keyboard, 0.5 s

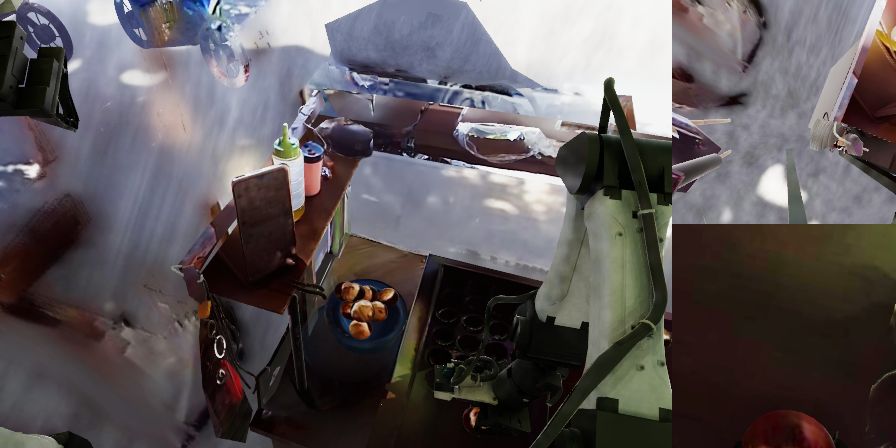R 208 793 363, -34 94 3, 15 2 99, 37. L -295 238 388, -2 88 47, 100 1 2, 92. Camera 542, -2 70 72, 100 3 0

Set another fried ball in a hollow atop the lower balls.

R> d10 r51 w15 i2 q1 x2
